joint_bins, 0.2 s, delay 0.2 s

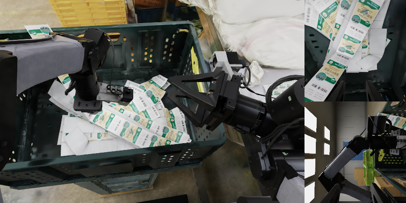R joints -9 52 14 36 -69 89, 243 -104 257, 49 87 0, -1 1 -100, 50. L joints -24 124 81 -48 0 74, 349 81 1, -2 2 -100, -99 14 2, 35. Camera 73 -9 588, 41 -13 -90, -15 -99 7

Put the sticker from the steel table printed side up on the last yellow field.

128 128 128 128 128 128 140 128 128 128 128 128 128 100
